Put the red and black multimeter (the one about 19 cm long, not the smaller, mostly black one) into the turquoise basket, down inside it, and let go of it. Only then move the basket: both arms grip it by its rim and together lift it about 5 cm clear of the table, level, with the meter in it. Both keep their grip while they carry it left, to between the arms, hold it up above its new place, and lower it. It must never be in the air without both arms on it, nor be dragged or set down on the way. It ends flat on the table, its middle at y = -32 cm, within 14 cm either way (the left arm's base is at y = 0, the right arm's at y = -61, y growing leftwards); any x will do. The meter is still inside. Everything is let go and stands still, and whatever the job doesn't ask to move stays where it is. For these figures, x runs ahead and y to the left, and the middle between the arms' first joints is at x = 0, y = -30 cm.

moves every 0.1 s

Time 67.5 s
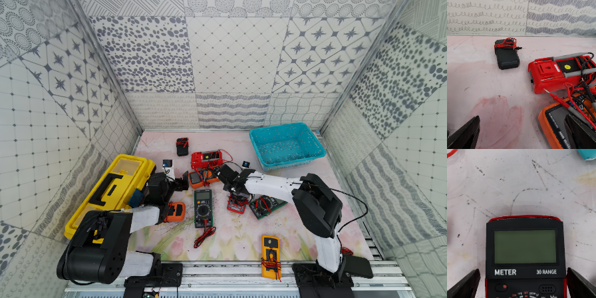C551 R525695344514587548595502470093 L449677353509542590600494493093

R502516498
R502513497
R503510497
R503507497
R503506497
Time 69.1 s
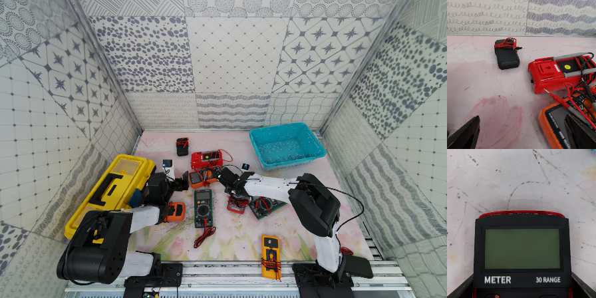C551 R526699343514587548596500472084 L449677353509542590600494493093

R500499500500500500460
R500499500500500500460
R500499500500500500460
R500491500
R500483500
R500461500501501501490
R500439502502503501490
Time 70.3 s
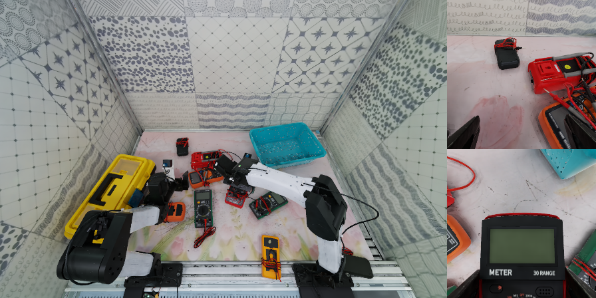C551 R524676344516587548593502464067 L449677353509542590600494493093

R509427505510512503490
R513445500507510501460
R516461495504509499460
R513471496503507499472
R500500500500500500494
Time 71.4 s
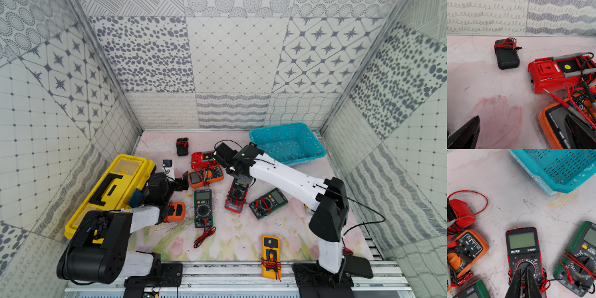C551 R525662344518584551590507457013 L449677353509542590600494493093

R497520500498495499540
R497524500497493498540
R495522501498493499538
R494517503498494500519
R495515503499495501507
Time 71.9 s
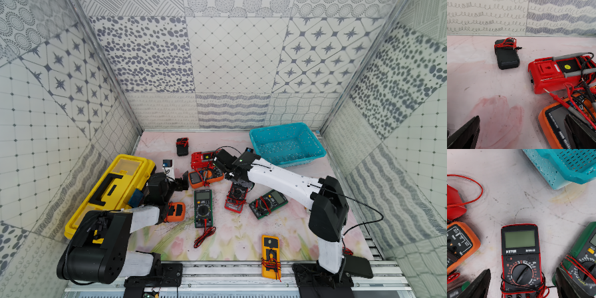C551 R524671344517585549593502463070 L449677353509542590600494493093

R496511503499497501500
R498510502499497500522
R498508503499498500522
R498510502499498500511
R499512502498498500500
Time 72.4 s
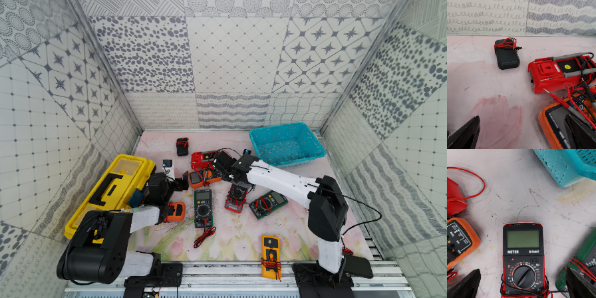C551 R523673344515586549594502467092 L449677353509542590600494493093

R500513501498498499500
R500509502
R500506502
R501503502
R501502502
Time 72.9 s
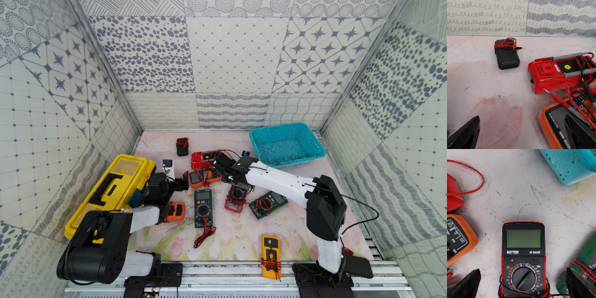C551 R523676344515586548595501469092 L449677353509542590600494493093

R501502502
R501502502
R501502502
hold
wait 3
R501505501
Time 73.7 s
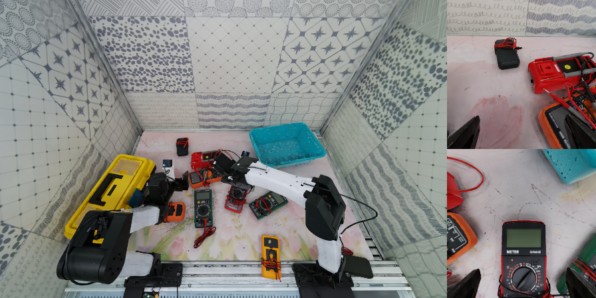C551 R523677344515587548595501469092 L449677353509542590600494493093

R502511501
R503523501
R504532501
R502535502
R500532502
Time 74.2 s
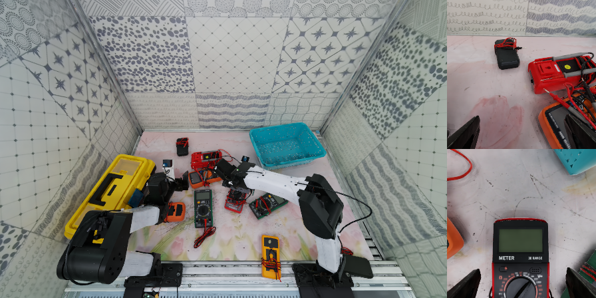C551 R524687343516587547595499469092 L449677353509542590600494493093

R498526503
R498519503
R498515503
R499513502
R500512501
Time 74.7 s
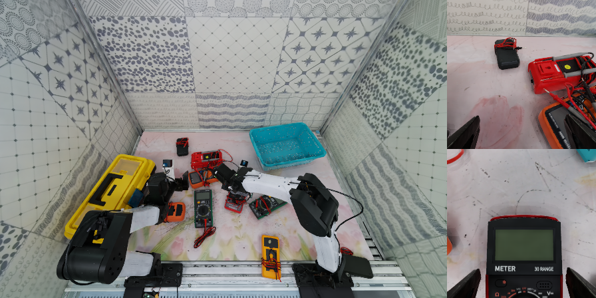C551 R523694344515587548595501469092 L449677353509542590600494493093

R501512501
R502512500
R502512500
R502511500
R502508500
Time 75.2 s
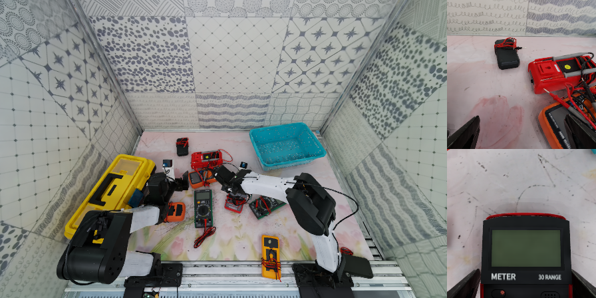C551 R523697344515586548595501469092 L449677353509542590600494493093

R502505500
R502503499
R502502499
R502503499
R502502499
R502502500
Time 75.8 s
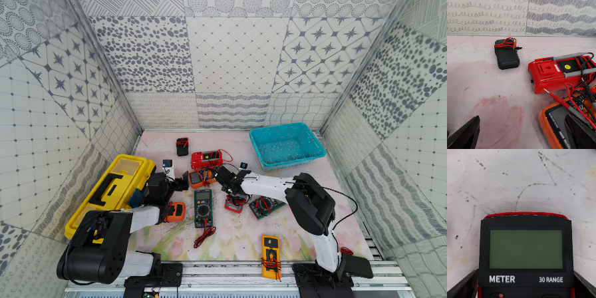C551 R523698344515586548595501469092 L449677353509542590600494493093

R502501500
hold
hold
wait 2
R500500499500500500460
R500500499500500500460
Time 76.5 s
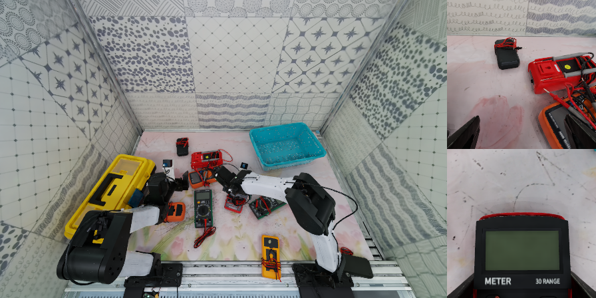C551 R524698344515586548595501469085 L449677353509542590600494493093

R500500500500500500460
R500500500500500500460
R500500500500500500460
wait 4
R500495500
R500491500
R500478500
R500465500
R500447501502502502490
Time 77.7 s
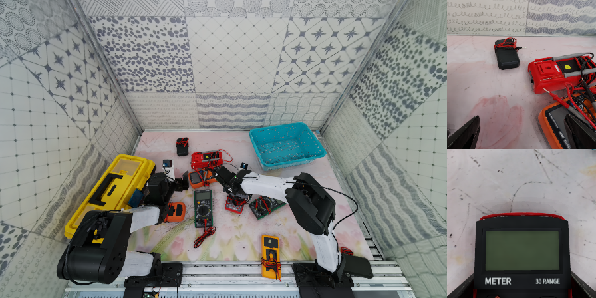C551 R525698343517587545595498469085 L449677353509542590600494493093

R499430504505505503490
R498412508509508506490
R497421509510508507490
R501417507511510506490
R506419505511511504490
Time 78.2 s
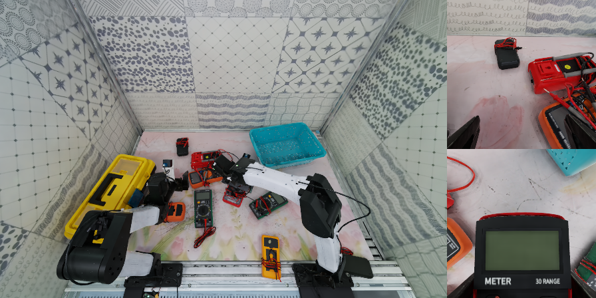C551 R523680344517587546593502462085 L449677353509542590600494493093

R509414505511513503490
R509428505511510502490
R510440502510508501490
R511453499508507500490
R509459499507505500490
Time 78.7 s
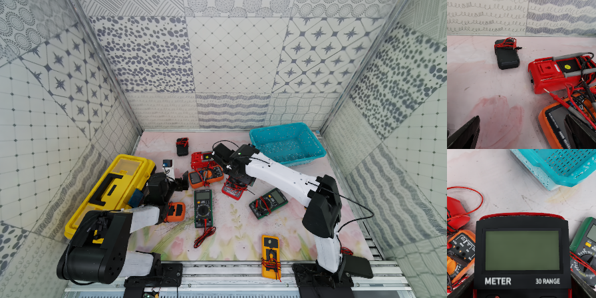C551 R524665345520586547588504453085 L449677353509542590600494493093

R505463502508504501490
R504469503508502501490
R503473503508502501490
R502473504508501501490
R502473504509501501490
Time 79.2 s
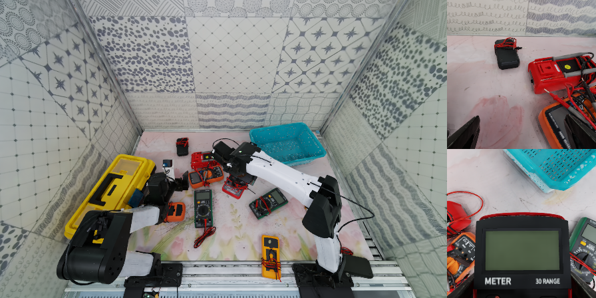C551 R525662345522585547587505452085 L449677353509542590600494493093

R501475504508501502490
R500479502506501502490
R500482501505500502490
R500488501503500502490
R500496500
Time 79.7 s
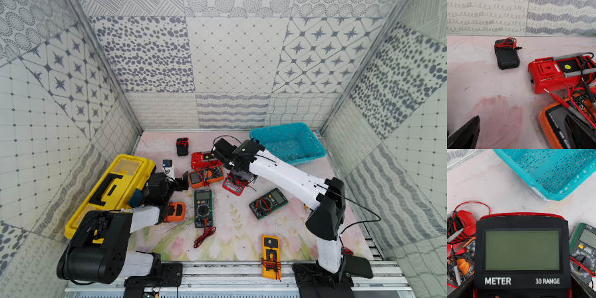C551 R525656346521582553587509452085 L449677353509542590600494493093

hold
R499505500
R499505500
R499505500
R499505500
R499505500
R499505500
R500505499
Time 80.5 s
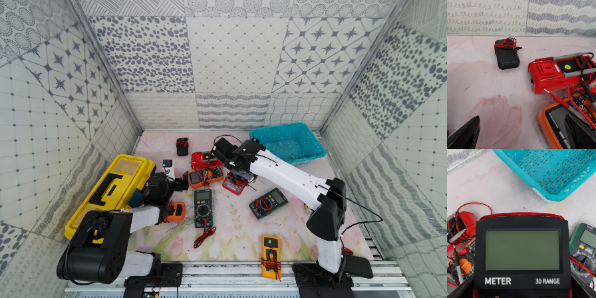C551 R525655346520582553587510452085 L449677353509542590600494493093

R500505499
R500504499
R500503500
R500502500
R500502500
R500502500
R506501505500502500490
R513501511501504501490
R524499520503506502490
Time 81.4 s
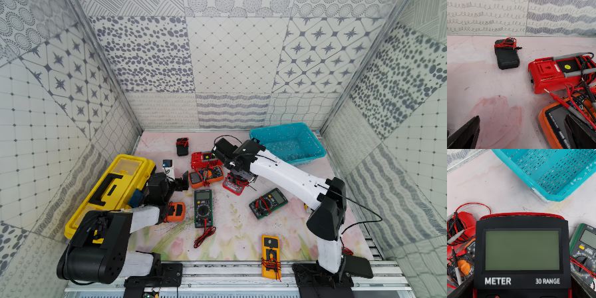C551 R526657347521582553586510450085 L449677353509542590600494493093

R533497527504509502490
R536492530506509503490
R535484531508509505490
R533482530509508505490
R533481530509508505490
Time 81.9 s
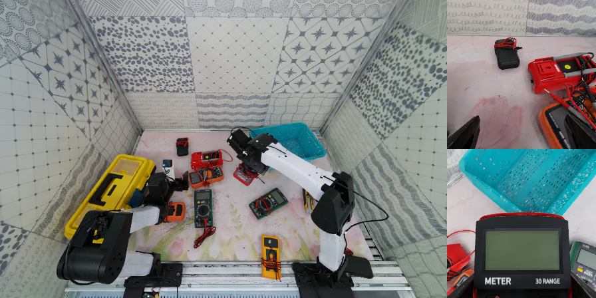C551 R541659358527581552579513439085 L449677353509542590600494493093

R534481531510509504490
R535482531510509504490
R535482532510509504490
R536482532510509504490
R535481533510509504490
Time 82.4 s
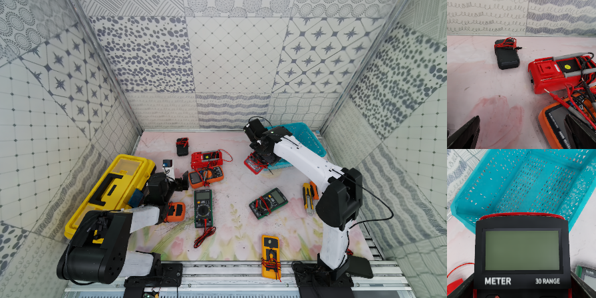C551 R554657368531579553570519431085 L449677353509542590600494493093

R534481533510509504490
R532482535511509504490
R531484538511509504490
R530488539511509504490
R530496540510509503490
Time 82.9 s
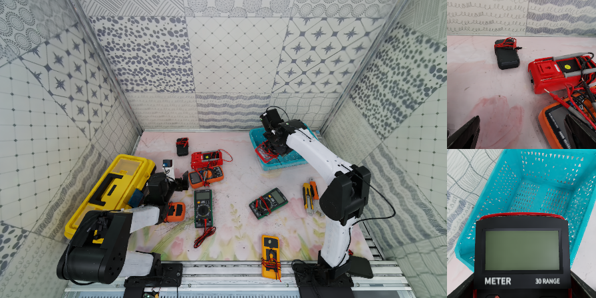C551 R570653380536575555558528424085 L449677353509542590600494493093

R530502540509509503490
R527503538509509503490
R528501539510509504490
R529500540511510504490
R528498539512510504490
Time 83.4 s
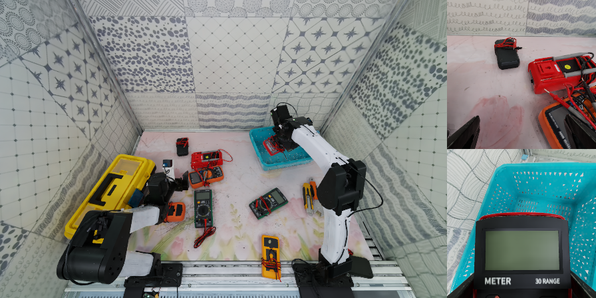C551 R583657391542573554548533418085 L449677353509542590600494493093

R528504539511510505490
R528510537510510505490
R521509532508508505490
R512519525504505505490
R504527519501503505490
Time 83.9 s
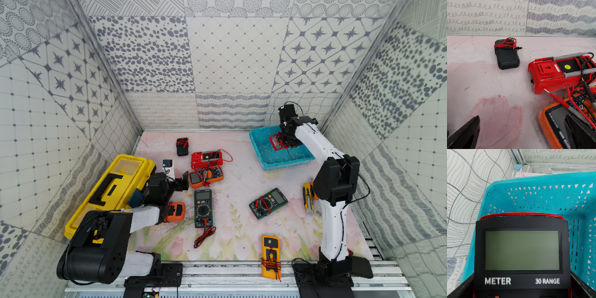C551 R593664399546573551538536415085 L449677353509542590600494493093

R500528515500501505490
R499534514498501505490
R497537513497500505490
R498537513497500505490
R499535512497500505490
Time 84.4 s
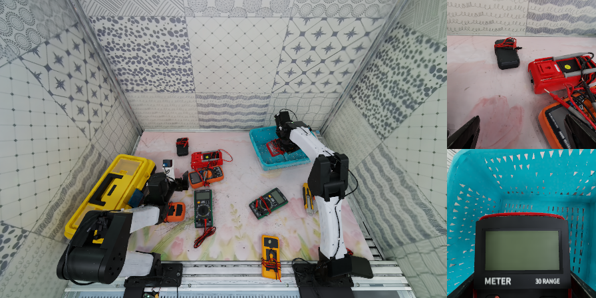C551 R591680400543579544537529412085 L449677353509542590600494493093

R501530511498501505490
R501523511499501505490
R501518510500501504490
R501515510500501503490
R501512508
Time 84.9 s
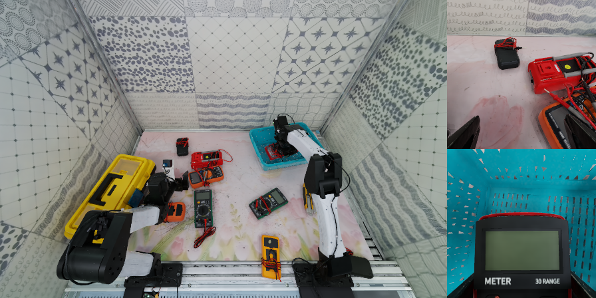C551 R591688401541582540536525410085 L449677353509542590600494493093

R501511508500501503490
R501511507
R502511507
R502512506500501502490
R502513506500501502490
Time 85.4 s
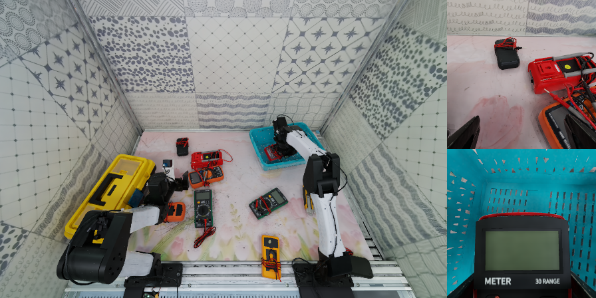C551 R591692401540583538536524410085 L449677353509542590600494493093

R502512506
R502508506
R502504507
R502502507
R502502507
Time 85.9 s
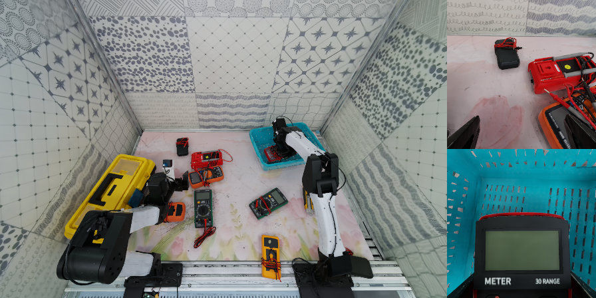C551 R591694401540584537536523410085 L449677353509542590600494493093

R502502507
R502502506
R501502504
R500501503
R499500502
